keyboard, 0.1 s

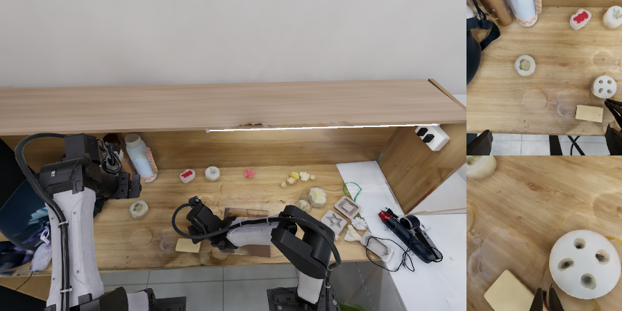R -146 790 387, -50 72 49, 80 18 57, 4. L -325 537 378, -5 86 50, 100 1 8, 92. Camera 864, 0 72 69, 100 0 0

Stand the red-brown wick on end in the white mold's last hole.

R> d4 w4 i3 q1 j2 x4
